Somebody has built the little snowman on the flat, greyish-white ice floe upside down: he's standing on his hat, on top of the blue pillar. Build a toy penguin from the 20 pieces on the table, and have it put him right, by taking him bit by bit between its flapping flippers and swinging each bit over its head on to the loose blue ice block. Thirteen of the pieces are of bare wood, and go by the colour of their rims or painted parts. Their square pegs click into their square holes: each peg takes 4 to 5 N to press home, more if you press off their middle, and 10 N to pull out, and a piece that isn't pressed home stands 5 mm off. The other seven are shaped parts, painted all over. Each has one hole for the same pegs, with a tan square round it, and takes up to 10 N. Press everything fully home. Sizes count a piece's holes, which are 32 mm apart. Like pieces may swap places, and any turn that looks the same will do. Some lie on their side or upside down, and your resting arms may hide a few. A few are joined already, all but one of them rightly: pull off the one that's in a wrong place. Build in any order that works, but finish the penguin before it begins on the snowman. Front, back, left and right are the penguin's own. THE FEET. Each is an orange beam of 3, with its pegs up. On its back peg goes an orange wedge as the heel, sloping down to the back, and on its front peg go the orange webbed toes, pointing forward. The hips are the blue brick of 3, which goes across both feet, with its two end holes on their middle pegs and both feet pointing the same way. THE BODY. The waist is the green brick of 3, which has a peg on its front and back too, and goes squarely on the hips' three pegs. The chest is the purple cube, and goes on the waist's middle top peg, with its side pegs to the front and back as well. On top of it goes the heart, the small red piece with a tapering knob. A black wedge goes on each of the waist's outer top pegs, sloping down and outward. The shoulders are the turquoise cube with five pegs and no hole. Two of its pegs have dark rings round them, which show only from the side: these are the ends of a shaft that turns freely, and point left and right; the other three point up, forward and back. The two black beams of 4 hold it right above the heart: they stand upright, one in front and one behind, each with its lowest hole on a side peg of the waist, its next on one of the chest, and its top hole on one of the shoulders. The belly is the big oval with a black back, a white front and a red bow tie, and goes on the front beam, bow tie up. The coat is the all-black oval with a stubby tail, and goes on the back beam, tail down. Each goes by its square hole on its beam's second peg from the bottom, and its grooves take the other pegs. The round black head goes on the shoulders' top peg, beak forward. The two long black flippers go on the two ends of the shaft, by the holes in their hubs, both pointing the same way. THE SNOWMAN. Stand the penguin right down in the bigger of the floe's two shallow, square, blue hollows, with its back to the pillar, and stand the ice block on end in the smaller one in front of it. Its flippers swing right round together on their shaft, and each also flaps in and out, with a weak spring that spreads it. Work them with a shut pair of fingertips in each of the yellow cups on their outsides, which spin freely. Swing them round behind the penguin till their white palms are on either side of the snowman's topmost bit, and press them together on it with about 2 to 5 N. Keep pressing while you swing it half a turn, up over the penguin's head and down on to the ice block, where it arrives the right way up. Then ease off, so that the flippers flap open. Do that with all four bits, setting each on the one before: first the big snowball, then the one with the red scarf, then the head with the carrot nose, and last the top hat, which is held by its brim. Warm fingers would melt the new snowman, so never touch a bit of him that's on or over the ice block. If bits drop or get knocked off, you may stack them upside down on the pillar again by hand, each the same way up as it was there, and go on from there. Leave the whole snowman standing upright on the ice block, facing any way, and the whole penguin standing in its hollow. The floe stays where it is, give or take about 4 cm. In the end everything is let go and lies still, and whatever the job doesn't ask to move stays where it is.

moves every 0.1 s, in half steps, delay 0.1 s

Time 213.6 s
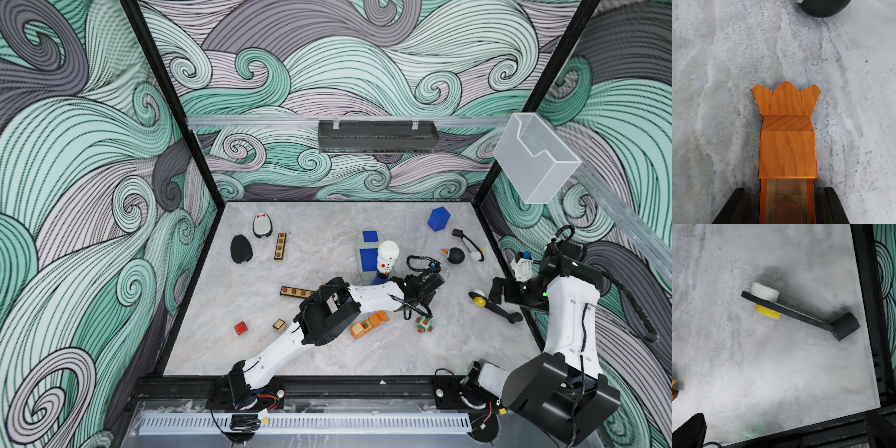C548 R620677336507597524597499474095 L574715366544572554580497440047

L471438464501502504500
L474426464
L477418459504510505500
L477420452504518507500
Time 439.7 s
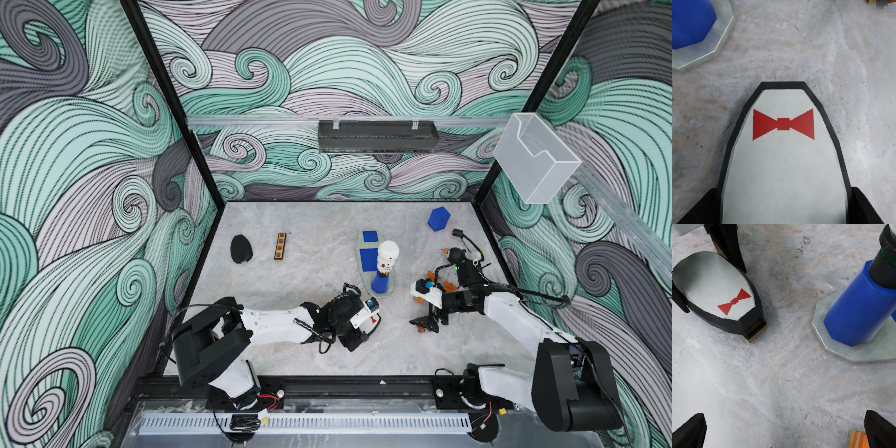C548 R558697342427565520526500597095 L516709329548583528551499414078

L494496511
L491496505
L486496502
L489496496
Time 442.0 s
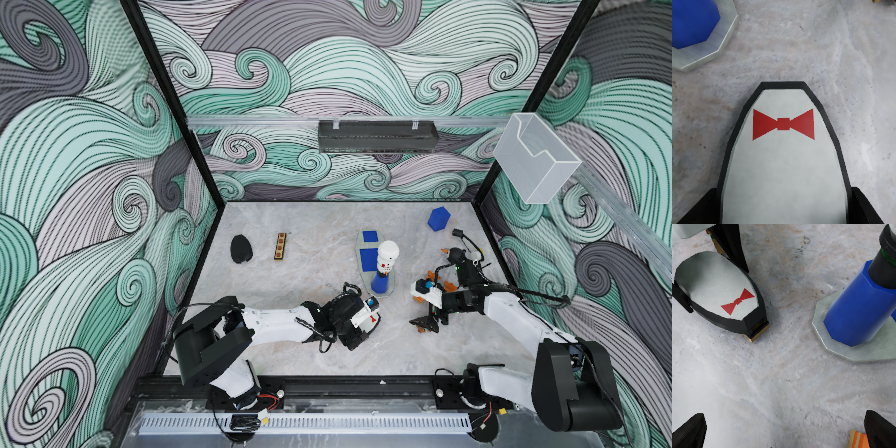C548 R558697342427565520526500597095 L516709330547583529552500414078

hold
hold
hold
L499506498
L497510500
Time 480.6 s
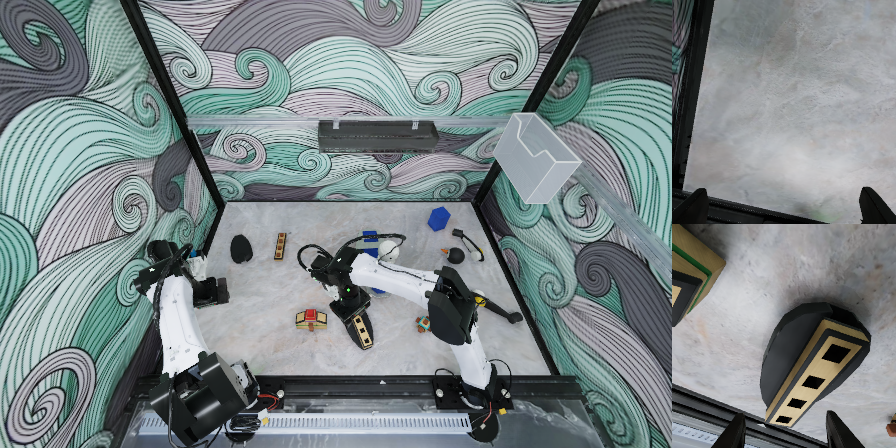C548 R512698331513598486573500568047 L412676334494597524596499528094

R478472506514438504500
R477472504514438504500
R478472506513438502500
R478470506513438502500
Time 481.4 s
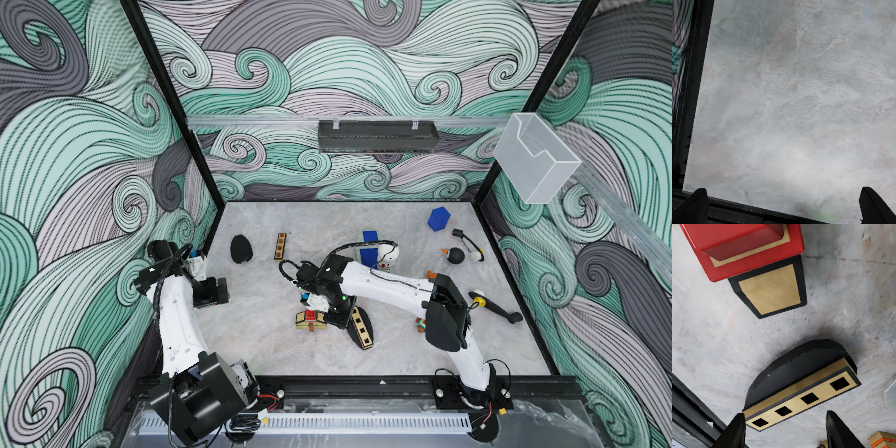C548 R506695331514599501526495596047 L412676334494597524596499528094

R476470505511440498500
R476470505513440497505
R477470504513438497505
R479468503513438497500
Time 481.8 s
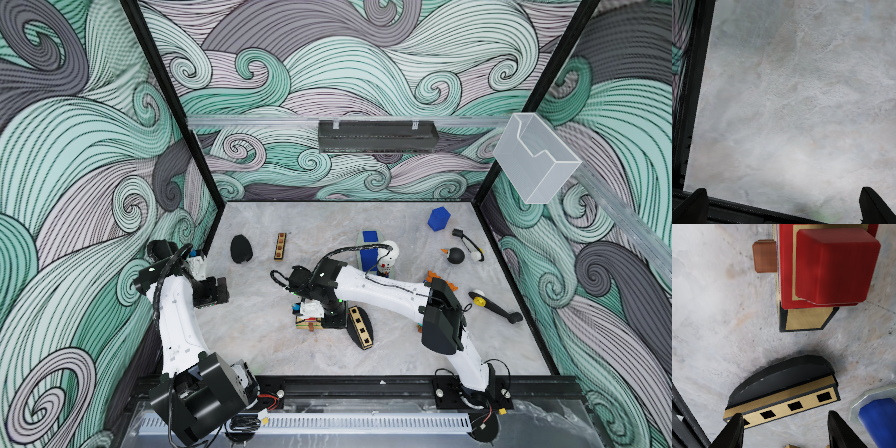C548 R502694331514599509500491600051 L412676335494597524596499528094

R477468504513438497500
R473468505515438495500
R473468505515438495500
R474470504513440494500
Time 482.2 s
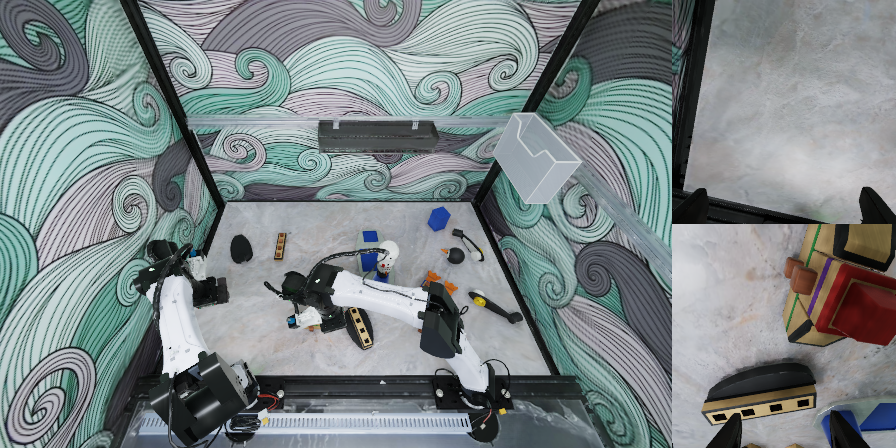C548 R498692330513598517472488595052 L412676334494597524596499528094

R474468504515440493500
R473468505515440493500
R473468505513440491500
R474468504515440490500
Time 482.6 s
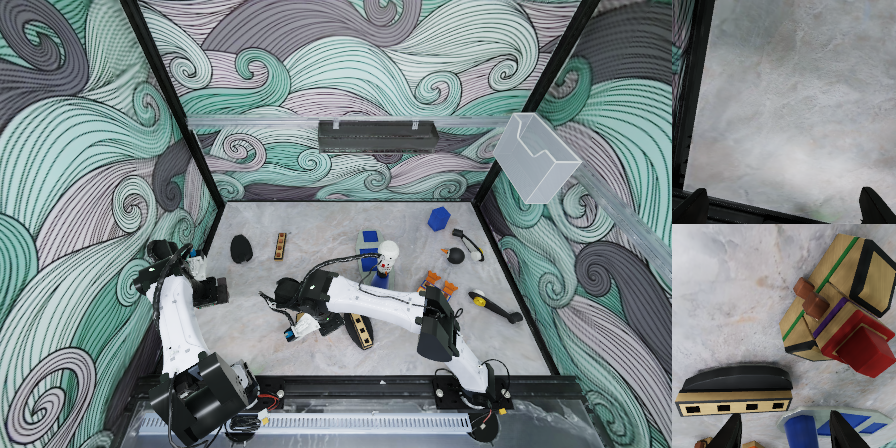C548 R494691330511596524446485583052 L412676334494597524596499528094

R474466504515440490500
R474466504516440488500
R471466504515440490500
R471466504516440488500
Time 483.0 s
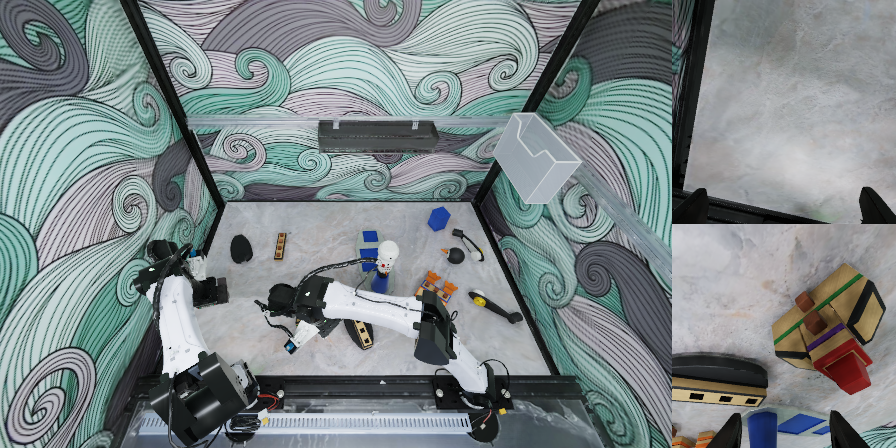C548 R491690330509595531425486565052 L412676334494597524596499528094

R471466504516442488500
R469466503518442487500
R467466505518442487500
R467466505518442487500
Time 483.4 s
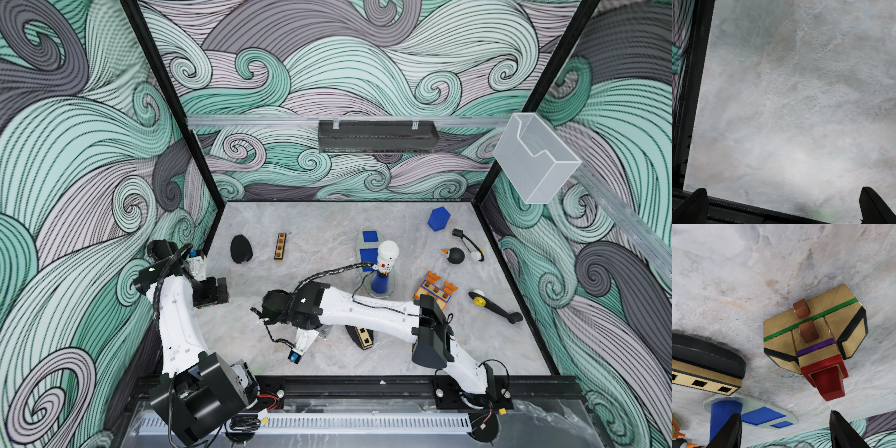C548 R487688329507592538410489542052 L412676334494597524596499528094

R467464505518442487500
R466464506518446487500
R466466506518448487500
R472478511516460491500
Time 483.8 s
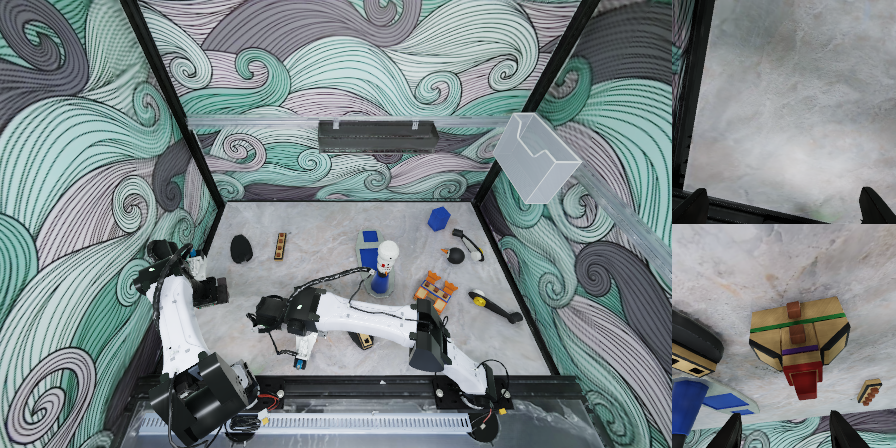C548 R483687329504590544402495517052 L412676334494597524596499528094

R482488513513470494500
R487494516511480498500
R491494513510484499500
R492488515508490503500
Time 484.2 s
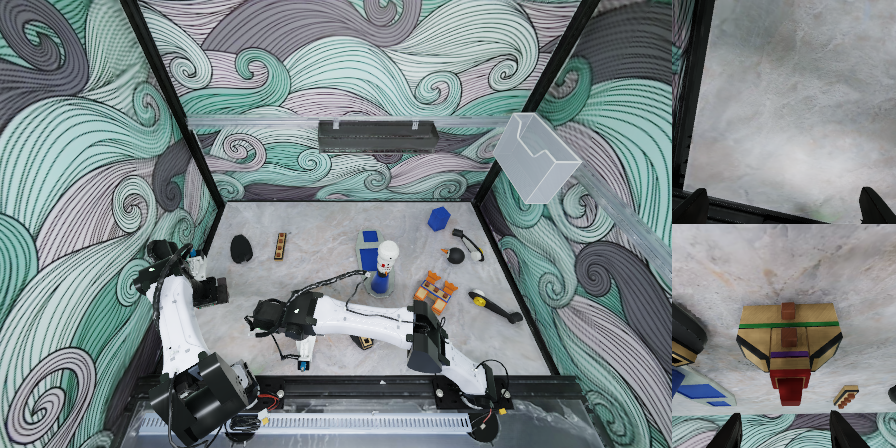C548 R481689329502588547400500504052 L412676334494597524596499528094

R492484515507492505500
R492484515507494505500
R493480514507494505500
R495478512507496505500
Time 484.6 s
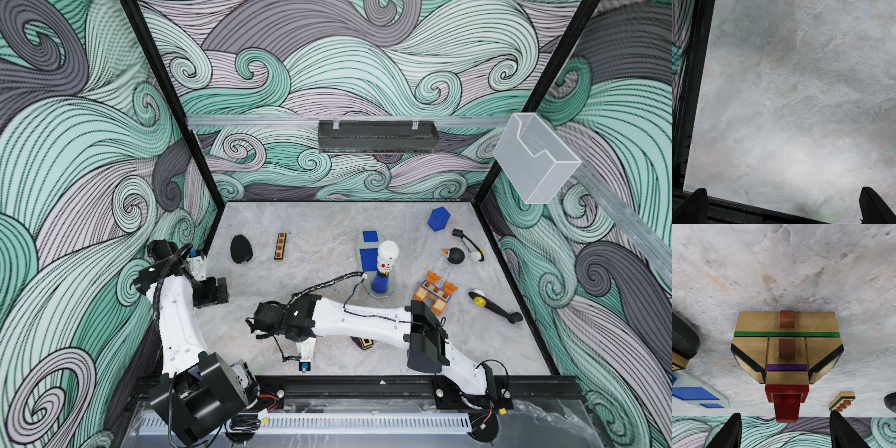C548 R480691330501588547400501501052 L412676334494597524596499528094

R498476513507498505500
R498474513507498505500
R499474511507498505500
R500474513507498505500
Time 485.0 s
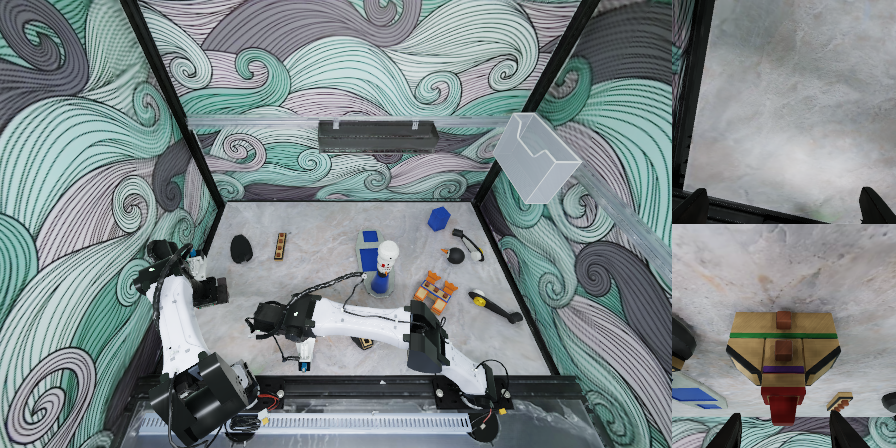C548 R480692330501588547400501500052 L412676334494597524596499528094

R500472513507498505500
R499470511507498505500
R499468511507498505500
R499468511507498505500
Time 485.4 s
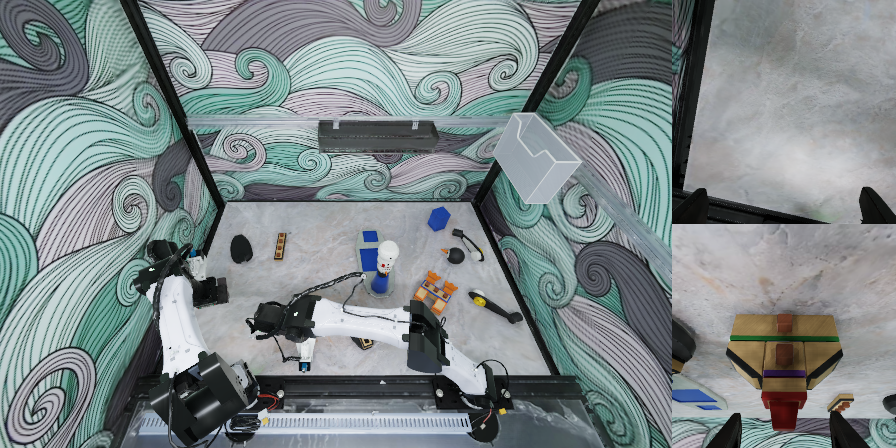C548 R480693330501588547400501500052 L412676334494597524596499528094

R499468511507498505500
R499468511507498505500
R499466511507498505500
R498468510505498506500
R498470507505498506500
R497470505504498507500
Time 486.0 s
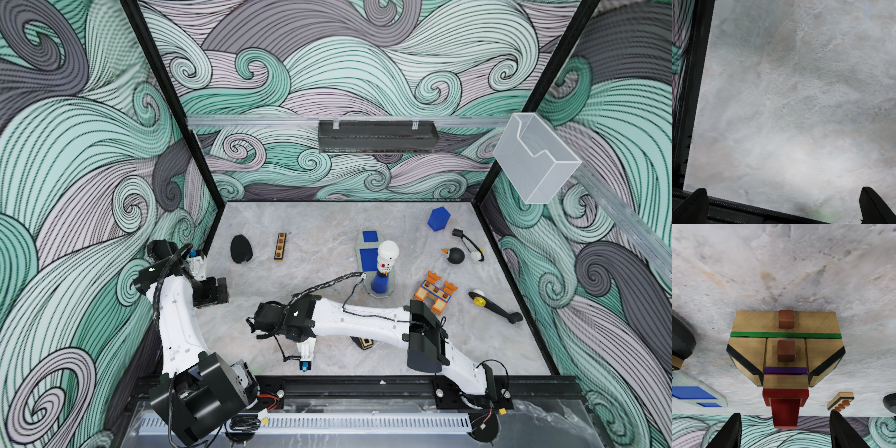C548 R480692331501588548400502500052 L412676334494597524596499528094

R497470505504500507500
R498470504502500506500
R498470504502500506500
R498470504502500506500
R499478508502500506500
R499486511502500506500
R500498516505498506500
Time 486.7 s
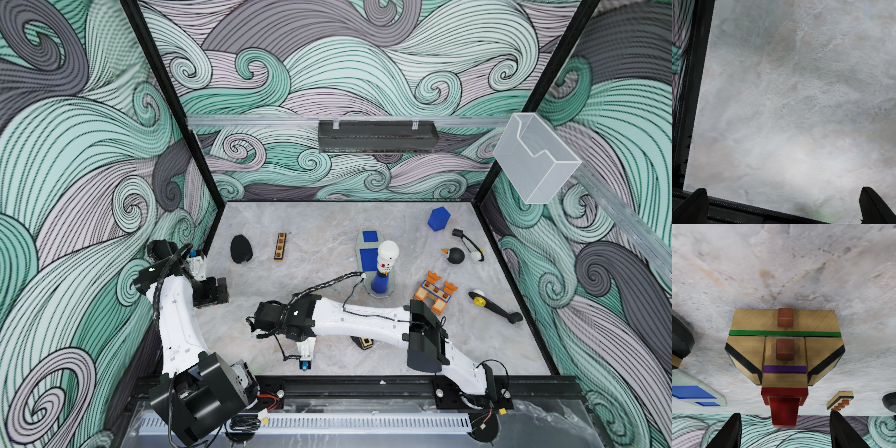C548 R480692331501588548400501500052 L412676334494597524596499528094

R500506518504498505500
R499500517504498507500
R490490516504498510500
R492488515504498510500
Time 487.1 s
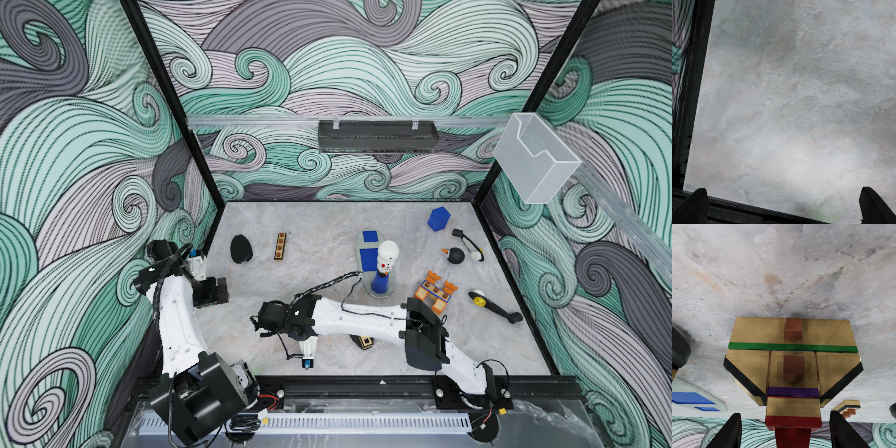C548 R481697333503587548400503500052 L412676334494597524596499528094

R492486512504498510500
R494484511504498507500
R495490510504500507500
R496494511502500506500
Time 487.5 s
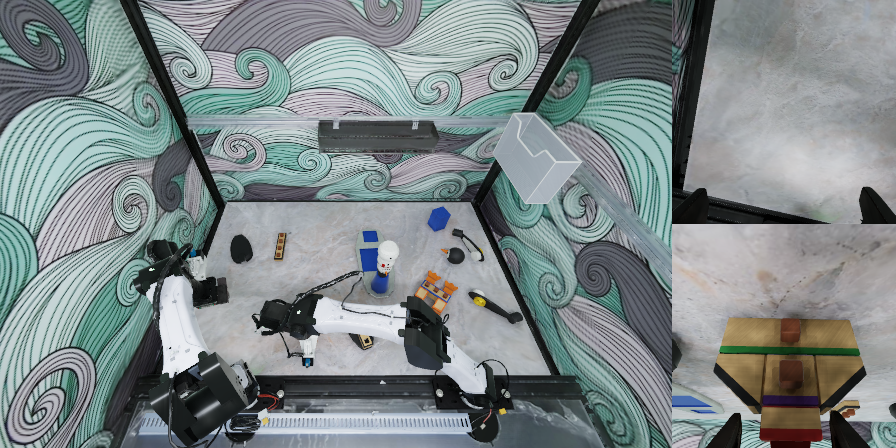C548 R481698335501587549400501499052 L412676334494597524596499528094

R498496510
R499494508
R501492507
R501494507
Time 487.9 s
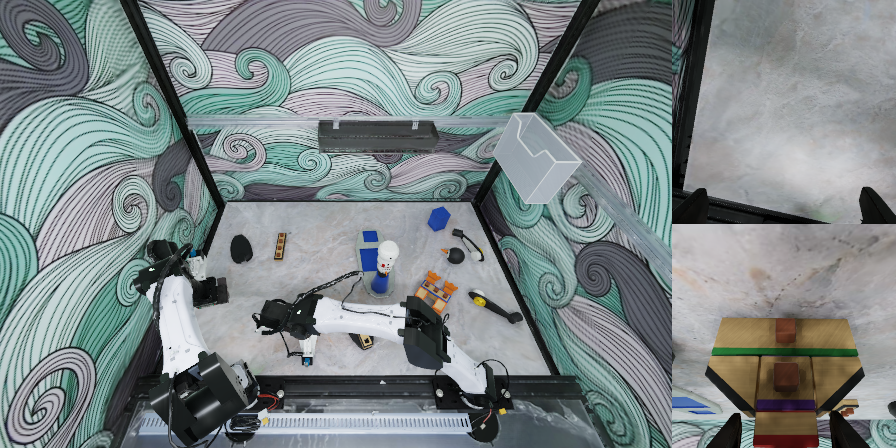C548 R480699335500587550400500499052 L412676334494597524596499528094

R501494507
R501494507
R501492507
R502494506
R501494504
R501494502
R501494502
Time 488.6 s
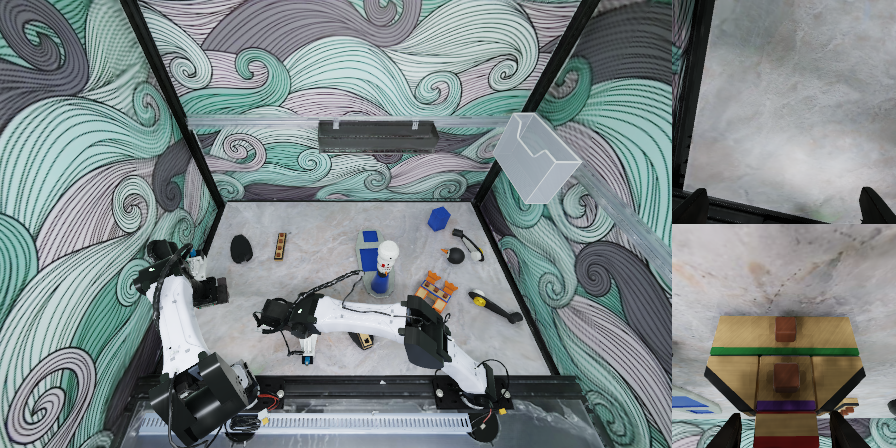C548 R480699336499587550400500499052 L412676334494597524596499528094

R501494502
R501494502
R501494502
R500494500
R500496500
R500496497
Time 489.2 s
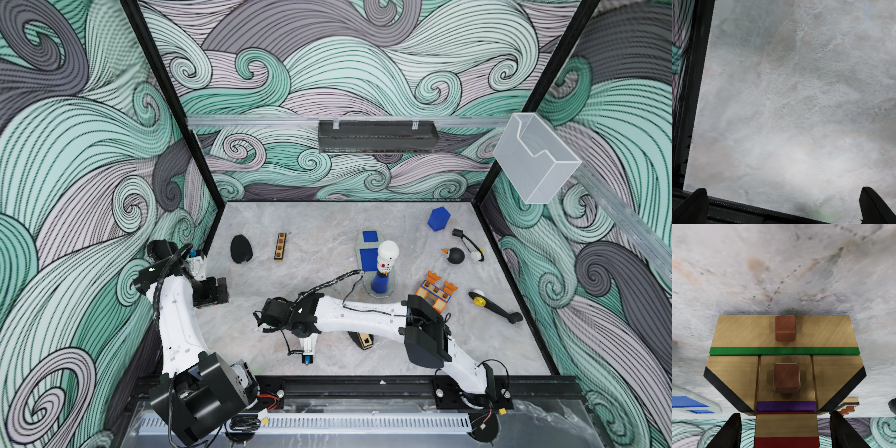C548 R480699336499587550400499499052 L412676334494597524596499528094

R500496497
R500496497
R500496497
R500496497
R500496497
R500496497
R500496497
R500496497
R500496497
R500496497
R500496497
R500496497
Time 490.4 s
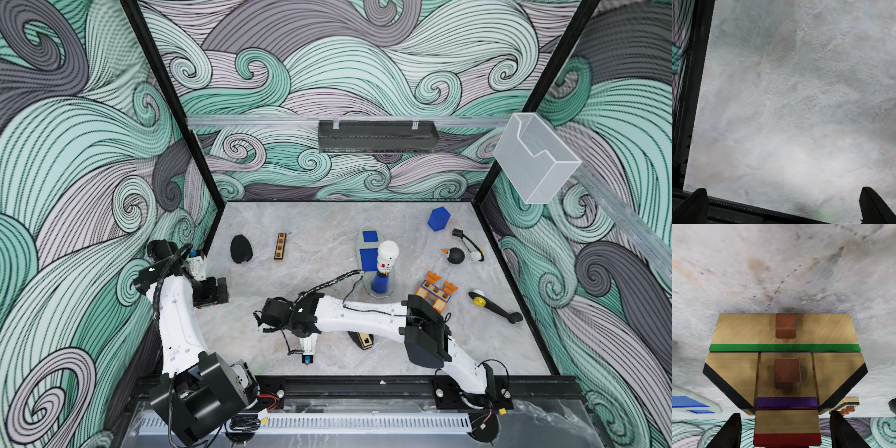C548 R480699336499587550400499499052 L412676334494597524596499528094

hold
hold
hold
hold
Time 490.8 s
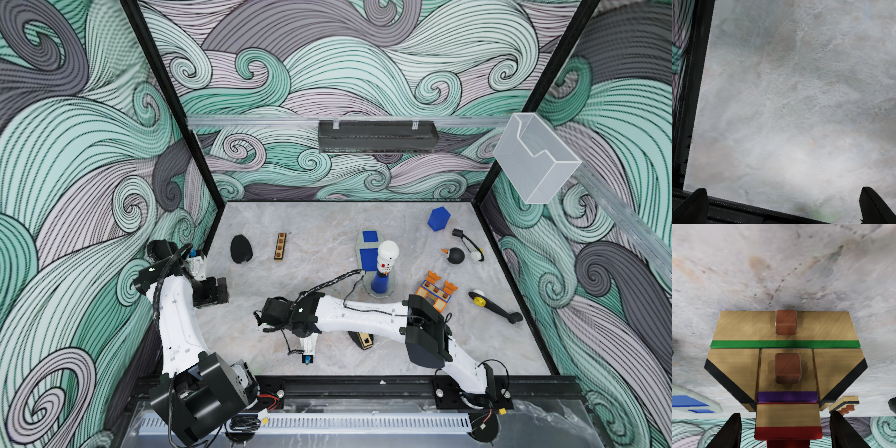C548 R480698336499587550400499499052 L412676334494597524596499528094

hold
R499500498500500500460
R500500500500500500460
R500500500500500500468
R499500498500500500471
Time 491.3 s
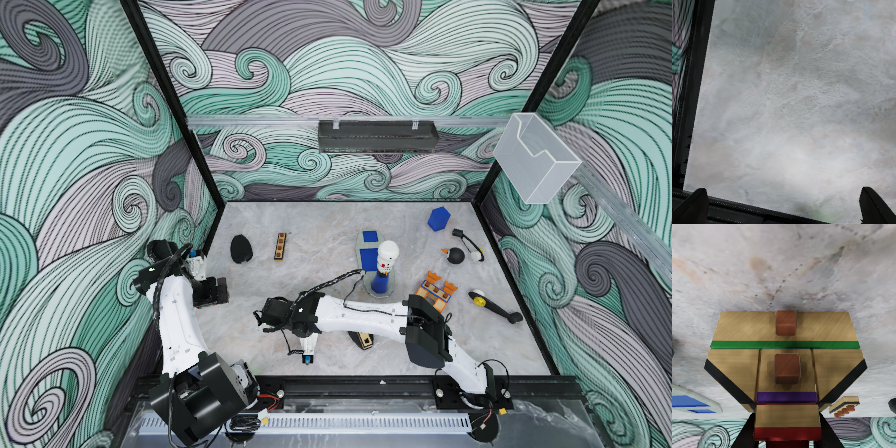C548 R481698336499587550400499499031 L412676334494597524596499528094

R499500498500500500471
R497500500500500500471
R498488501
R498476501
R500460500501502502490
R496446501
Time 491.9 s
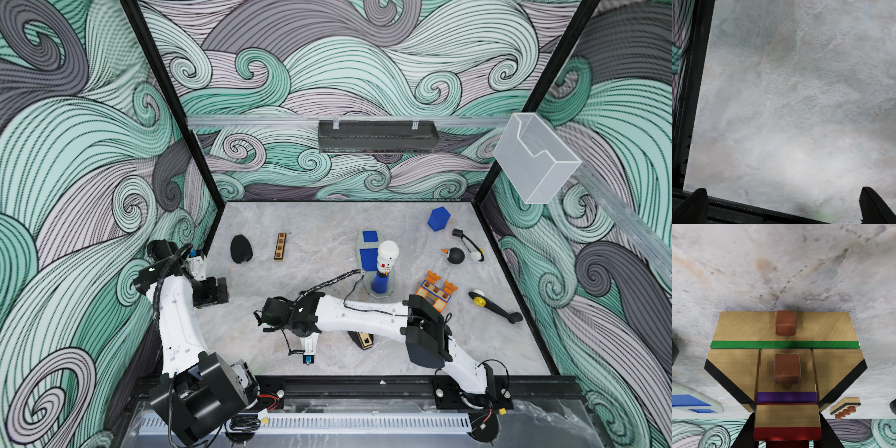C548 R481697336500587549400500499031 L412676334494597524596499528094

R498450501504508510490
R504456502505514515490
R513470500507526523490
R517480498509534529490
